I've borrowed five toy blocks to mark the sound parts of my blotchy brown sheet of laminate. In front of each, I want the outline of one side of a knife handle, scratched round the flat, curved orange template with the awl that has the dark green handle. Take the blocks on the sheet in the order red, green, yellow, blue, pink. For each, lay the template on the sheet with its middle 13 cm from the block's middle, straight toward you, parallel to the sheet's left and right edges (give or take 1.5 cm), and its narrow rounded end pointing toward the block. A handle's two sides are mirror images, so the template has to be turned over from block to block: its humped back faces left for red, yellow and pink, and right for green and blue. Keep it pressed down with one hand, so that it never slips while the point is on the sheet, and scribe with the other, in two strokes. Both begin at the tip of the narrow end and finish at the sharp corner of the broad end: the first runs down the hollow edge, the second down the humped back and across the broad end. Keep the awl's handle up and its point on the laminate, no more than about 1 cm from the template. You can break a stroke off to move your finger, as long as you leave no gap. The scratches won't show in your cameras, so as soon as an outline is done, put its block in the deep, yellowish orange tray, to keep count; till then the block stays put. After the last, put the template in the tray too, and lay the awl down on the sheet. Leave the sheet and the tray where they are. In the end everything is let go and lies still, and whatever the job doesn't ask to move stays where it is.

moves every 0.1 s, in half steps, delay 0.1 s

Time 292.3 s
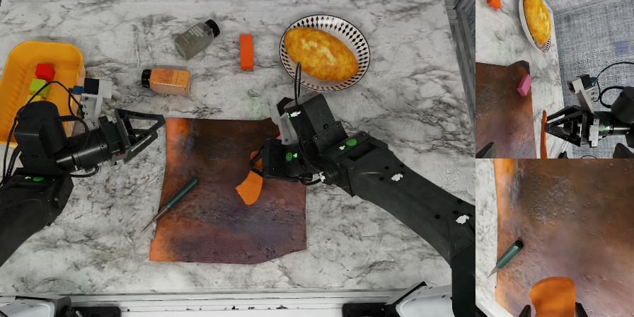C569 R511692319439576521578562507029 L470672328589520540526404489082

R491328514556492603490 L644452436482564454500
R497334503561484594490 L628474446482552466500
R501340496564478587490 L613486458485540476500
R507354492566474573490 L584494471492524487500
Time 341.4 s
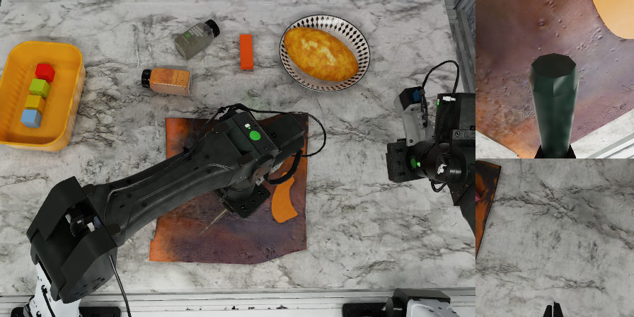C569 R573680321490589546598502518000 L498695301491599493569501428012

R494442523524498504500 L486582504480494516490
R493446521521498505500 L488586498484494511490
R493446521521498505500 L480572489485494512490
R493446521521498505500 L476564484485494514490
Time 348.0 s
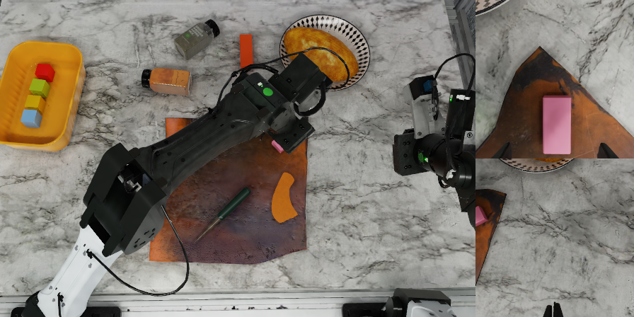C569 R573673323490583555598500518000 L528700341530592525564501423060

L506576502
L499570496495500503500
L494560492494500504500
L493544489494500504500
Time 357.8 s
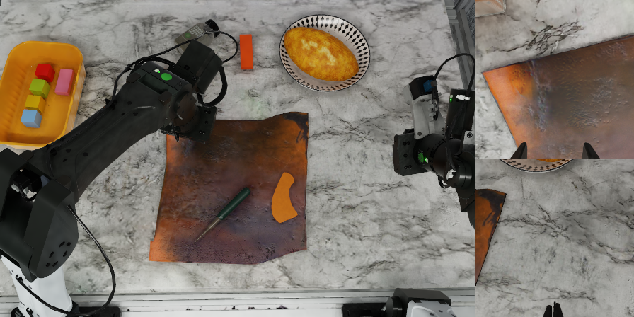C569 R573673323490583555598500518000 L482695337508597522596498474038

L622508433503500505500
L616512429502500507500
L613514426501502509500
L599518432501504511500
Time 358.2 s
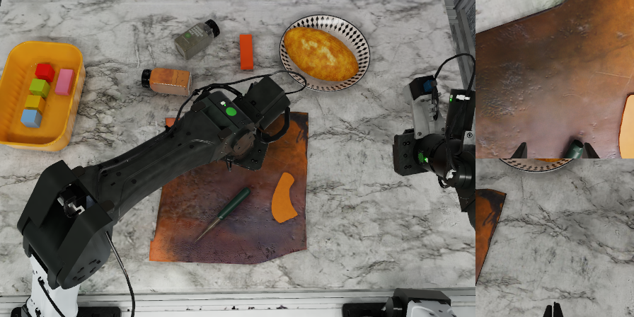C569 R573673323490583555598500518000 L503696326510597522595497468038

L585524436500504513500
L559520456501504509500
L543514472504504508500
L513504492504500506500
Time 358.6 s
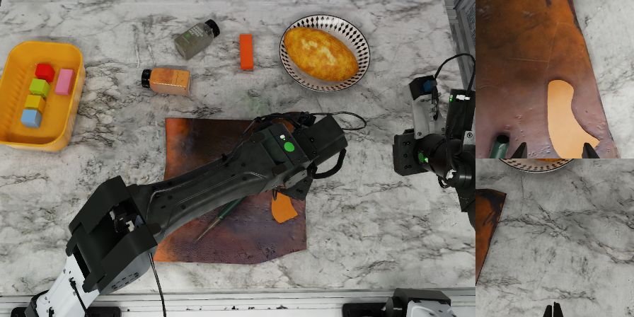C569 R573673323490583555598500518000 L524699313512597521591498459038

L496500505504498506500
L487502506504496508500
L485502506504496508500
L485502506504496508500
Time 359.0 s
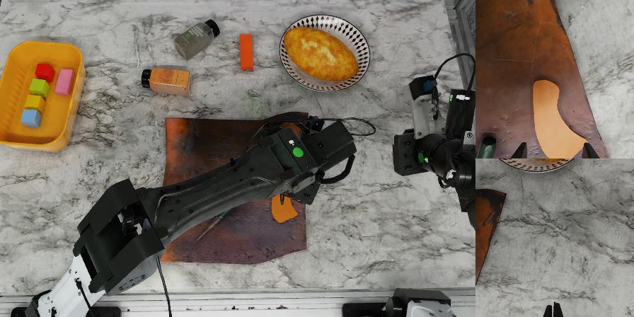C569 R573673323490583555598500518000 L527699312512597521591497458038

L485504506504496508500
L486504504502496507500
L491504503
L495502503
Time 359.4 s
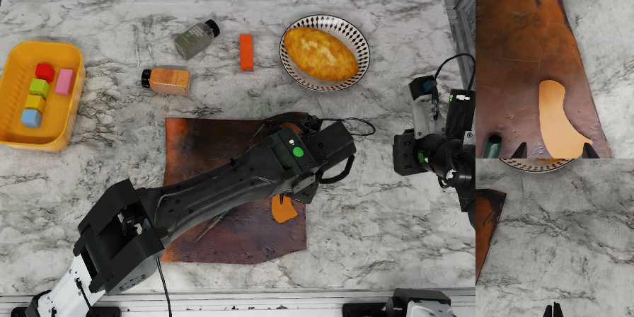C569 R573673323490583555598500518000 L526699313510597522591500459038

hold
hold
hold
hold
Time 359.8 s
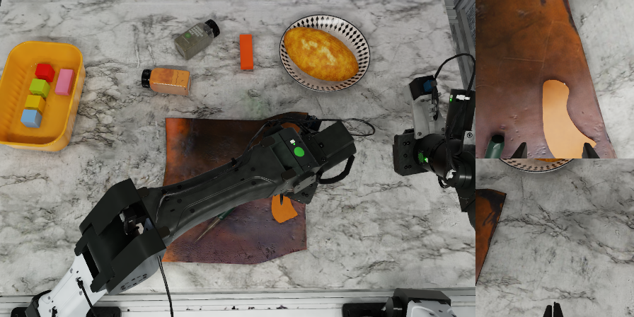C569 R573673323490583555598500518000 L525699313509597523591501460038

hold
L508508507502498494510
L516514514505496491510
L520536517506496489507
L517558518505496491500
L504578512501496498500
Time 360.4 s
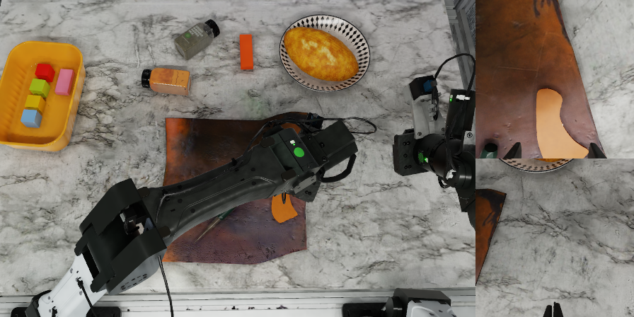C569 R573673323490583555598500518000 L527699314512596525592499461047

L499582510
L494566506499498504500
L490550505499498504500
L491532503
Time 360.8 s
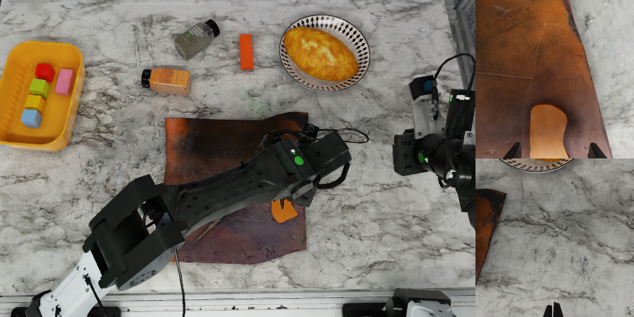C569 R573673323490583555598500518000 L527711315510597524592500461047

L489524503499498504500
L487518500
L489514503
L491512503
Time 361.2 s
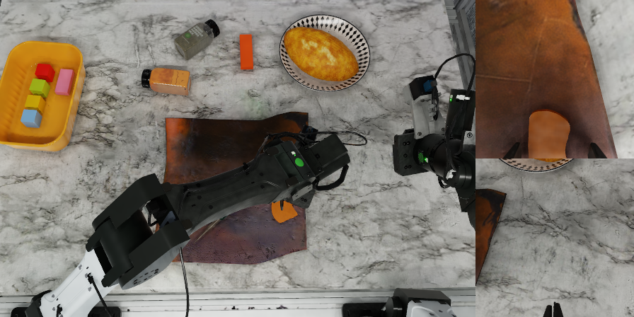C569 R573673323490583555598500518000 L527714315509597524592501462047

L491510501
L491510501
L491510501
L491510501
L492510499
L494508498
L496508499
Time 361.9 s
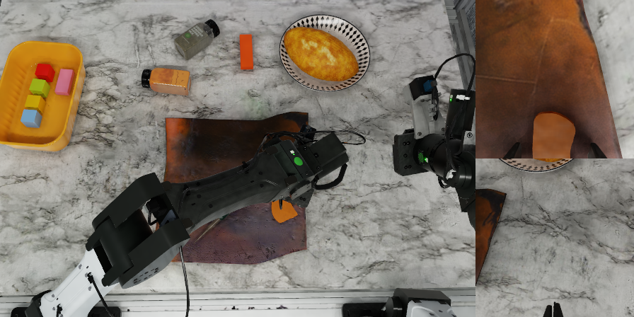C569 R573673323490583555598500518000 L526714315509597524593501462047

L496508499
L496508499
L496506499
L496508499
L496506499
L496506499
L496506499
L496506499
L496508499
L496506499498500499460
L496506499498500499460
L495508496497500501469
L495506496497500501472
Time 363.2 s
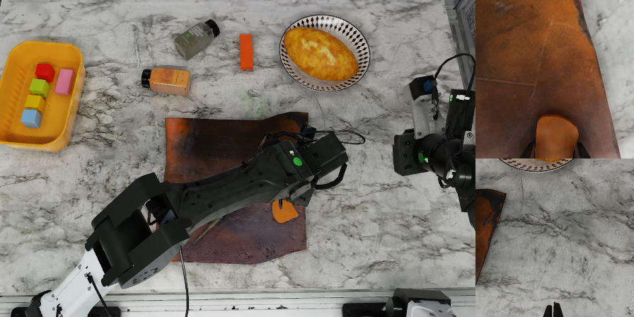C569 R573673323490583555598500518000 L527714316509597524593500462028

L493508496497500503472
L493506496497500503472
L492508493
L490508492
L494482494497502501490
L497454497499502497490
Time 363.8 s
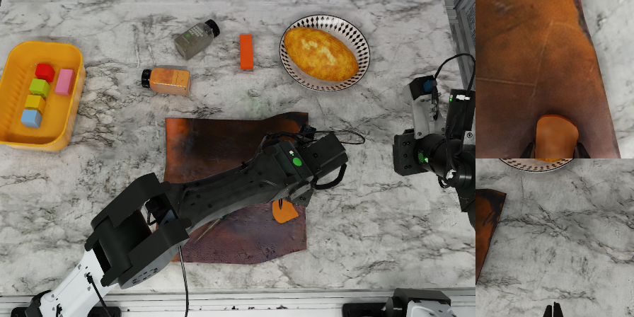C569 R573673323490583555598500518000 L527714316510596525593500462028

L490434499498506499490
L485414501499508497490
L459404514499514496490
L441392526501518492490
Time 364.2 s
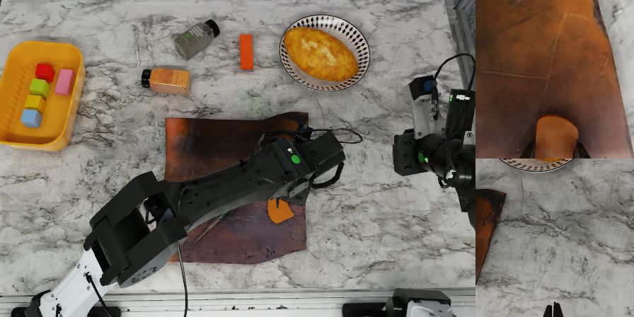C569 R573673323490583555598500518000 L524714315507597523593502462028

L408394541504520489490
L387406553504520489490
L371422552503520491490
L370432554501520490490
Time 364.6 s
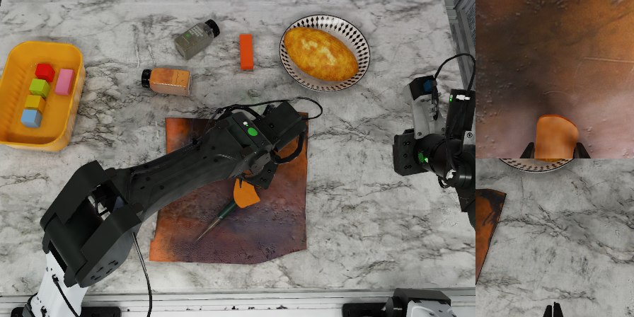C569 R573673323490583555598500518000 L504705322505598520591504459028

L372436550503522491490
L375434551504522489490
L376434549506524489490
L376434549506524487490
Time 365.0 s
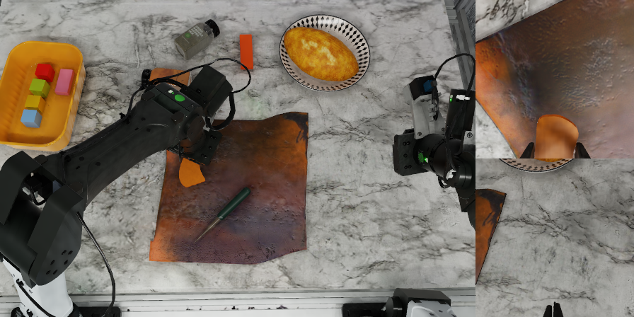C569 R573673323490583555598500518000 L477702331503599517591504458028

L375430551508524488490
L374424555510522489490
L375438553508522490490
L376448555506522489490
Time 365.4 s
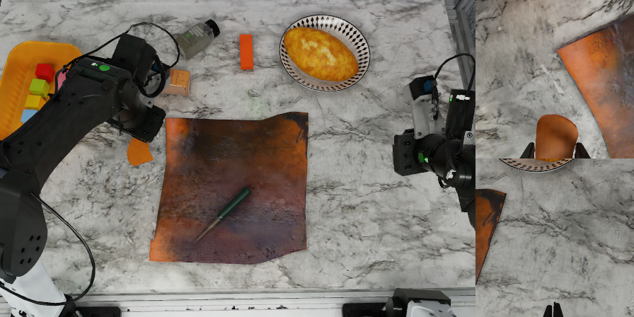C569 R573673323490583555598500518000 L451699340505599516590502457028

L377446560508520488490
L376452562508520488490
L375460564511516491490
L374462567513514492490
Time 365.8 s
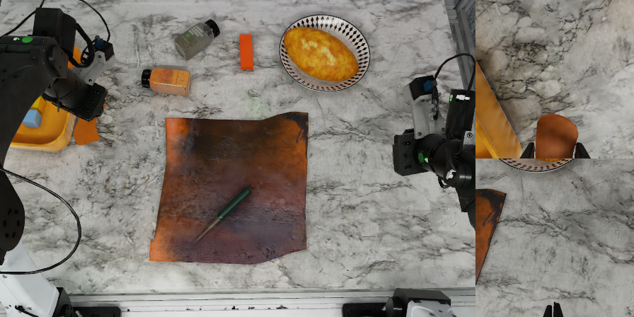C569 R573673323490583555598500518000 L425695350507598517590501457028

L390474575521510494490
L404484580525506496490
L443516563523506495490
L473538556523504495490
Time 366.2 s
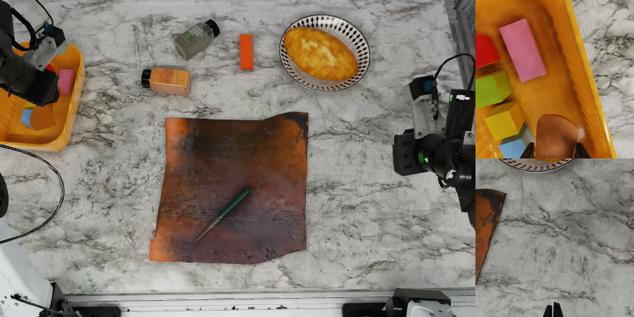C569 R573673323490583555598500518000 L405696357506598520591503460028

L501550540519506494490
L515558526513506494490
L517548518509506492490
L516534514507506492490
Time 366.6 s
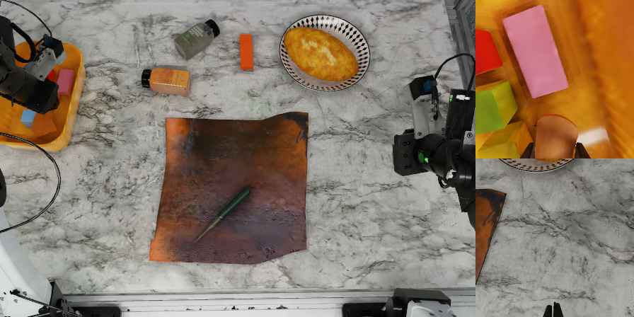C569 R573673323490583555598500518000 L400709359506597522592503461028

L518516510504506493490
L518500508504506493490
L517490512506506494490
L517490512506506494490
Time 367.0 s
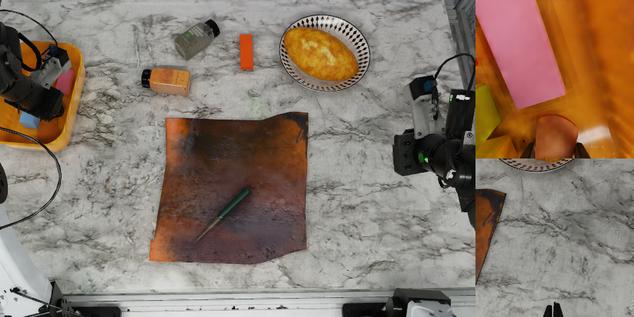C569 R573673323490583555598500518000 L401714358507598520592502461028

L517490512506506494490
L517490512504506493490
L517490512506506494490
L517490512504506493490
L513490511504504495490
L508490509
L504490508
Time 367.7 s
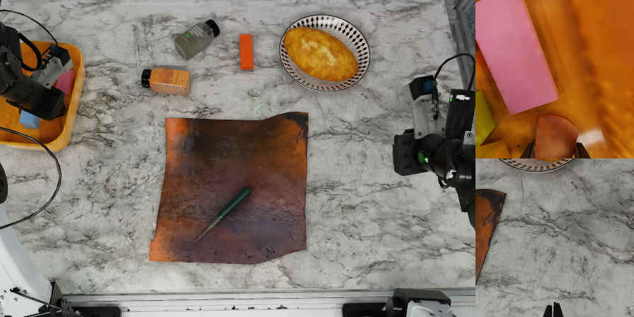C569 R573673323490583555598500518000 L402714358509597521591500460028

L500492506
L498492506
L498492506
L499494504
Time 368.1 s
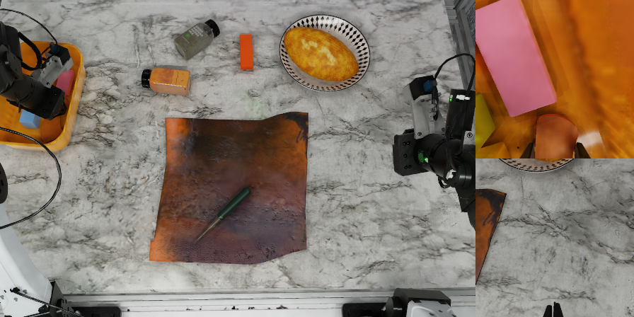C569 R573673323490583555598500518000 L402714359510597521591499459028

hold
hold
hold
hold
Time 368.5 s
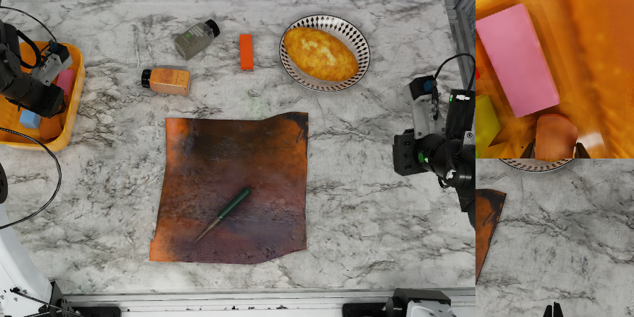C569 R573673323490583555598500518000 L402713360510597522591500459028

hold
hold
L500502500500500500516
L500502500500500500516
L499500496500500500514
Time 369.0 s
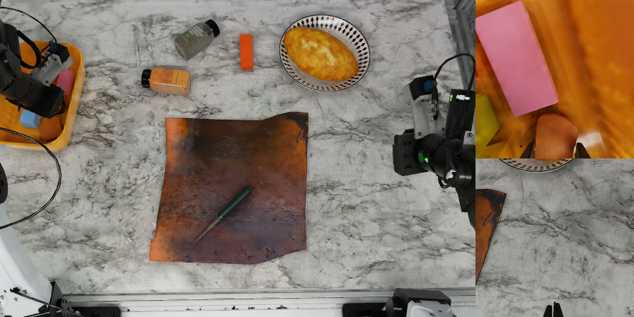C569 R573673323490583555598500518000 L402713359510597522591500459034

L500498494
L501470492
L501444490
L502416488498500499500
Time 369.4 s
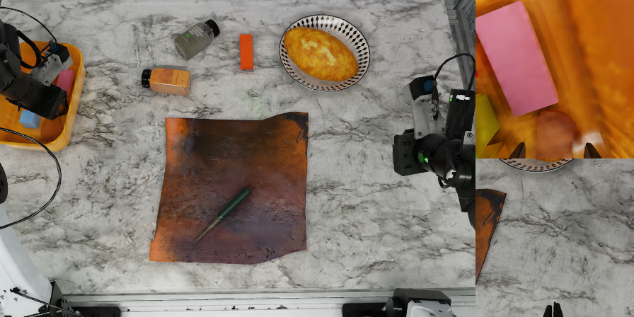C569 R573673323490583555598500518000 L402713359510597521591499459041

L503394486
L504372495510494501500
L504358499518490502500
L514364490527482501500
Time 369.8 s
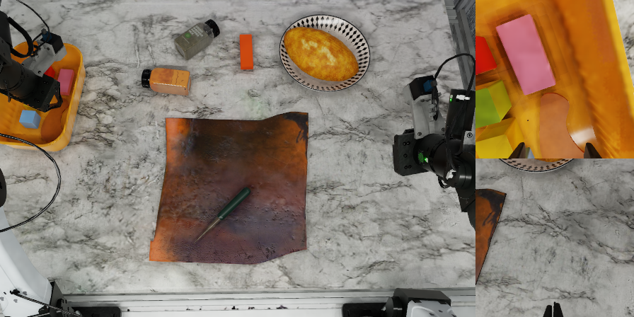C569 R573673323490583555598500518000 L402702359510597521592499460041

L524376479536476499500
L544396439540470494500
L558408414541466491500
L566420391540464488500
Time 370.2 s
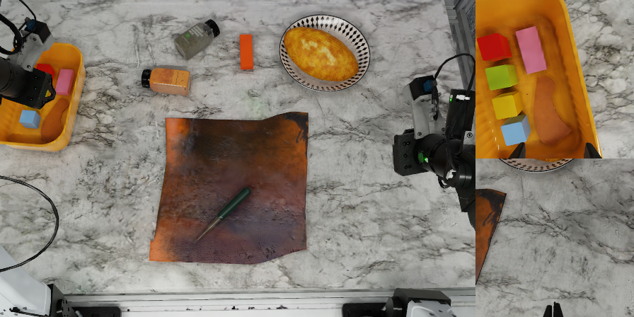C569 R573673323490583555598500518000 L407686351508594534595503469041

L568424386539466486500
L561446394532470487500
L551466403523476489500
L536480432519486494500
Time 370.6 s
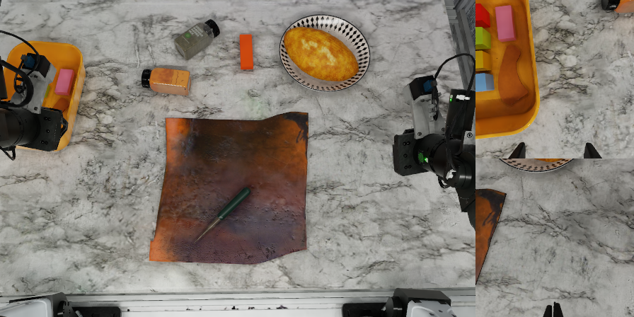C569 R573673323490583555598500518000 L419676330509587548598500481041

L523486451515494499500
L508488475513496500500
L501492492510496501500
L496498499508496503500
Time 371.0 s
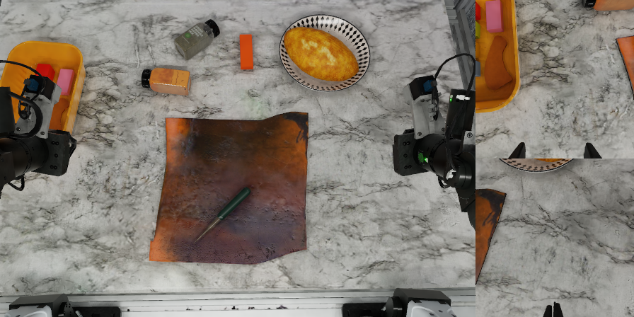C569 R573673323490583555598500518000 L424674322510584553598499482041

L496500501506496502500
L496498501506496502500
L494496500508496503500
L496496501508496503500
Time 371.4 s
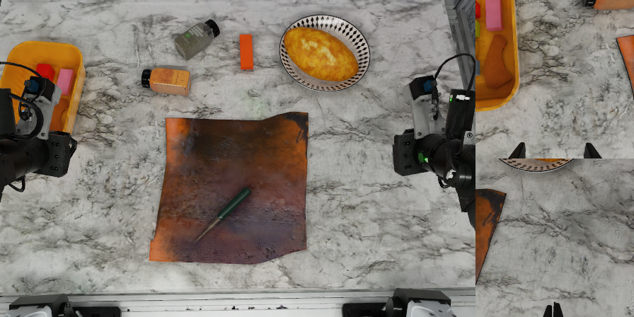C569 R573673323490583555598500518000 L424675322510584553599499483041

L495494503506498502500
L498494506
L499498504
hold
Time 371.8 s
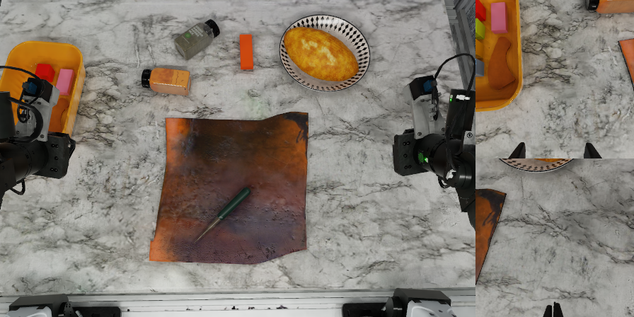C569 R573673323490583555598500518000 L424674322509583555599500484041

hold
hold
R500500500500500500540
R500500500500500500540
R500500500500500500540
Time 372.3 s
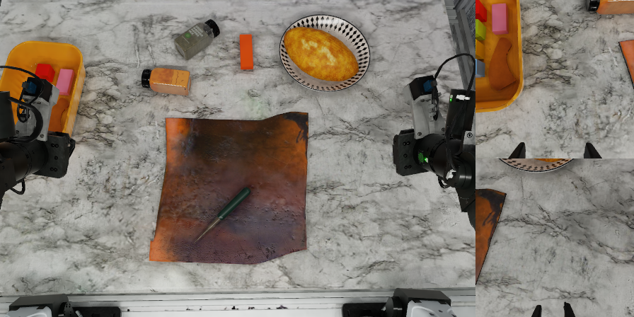C569 R573673323490583555598500518026 L424674322509583556599500484041

R502500501500500500521
R502500501500500500513
hold
hold
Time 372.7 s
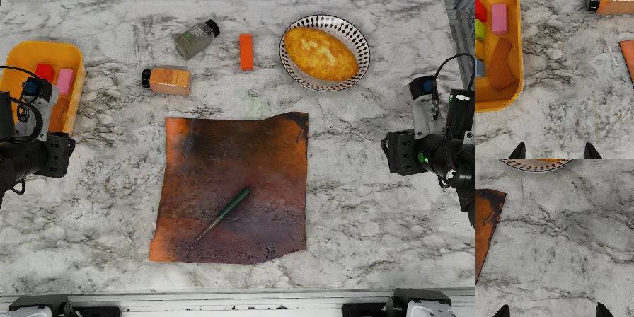C569 R573673323490583555598500518059 L424674322509583556599500484041

hold
hold
hold
hold
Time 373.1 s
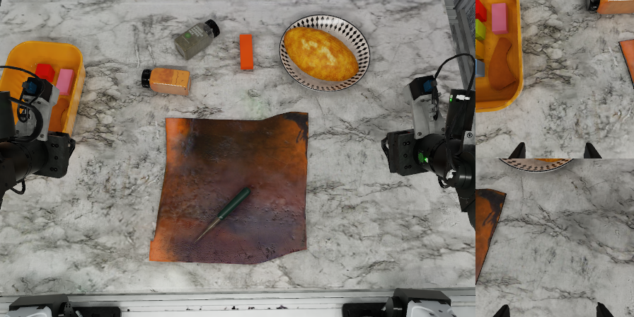C569 R573673323490583555598500518059 L424674322509583555599500484041

hold
hold
hold
hold
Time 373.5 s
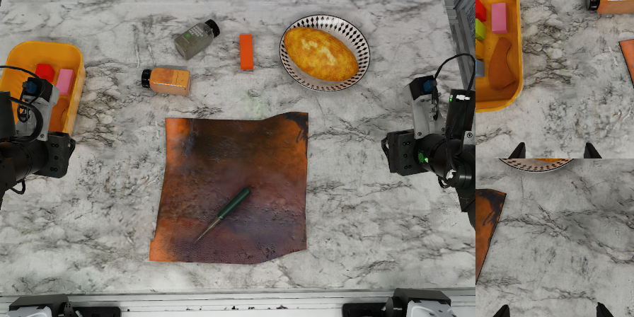C569 R573673323490583555598500518059 L424674322509583555599500484041

hold
hold
hold
hold
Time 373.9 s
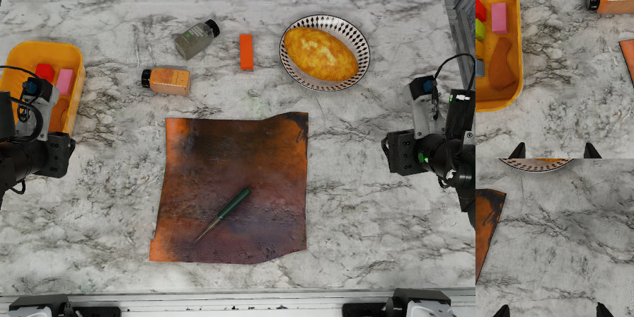C569 R573673323490583555598500518059 L424674322509583555599500484041

done
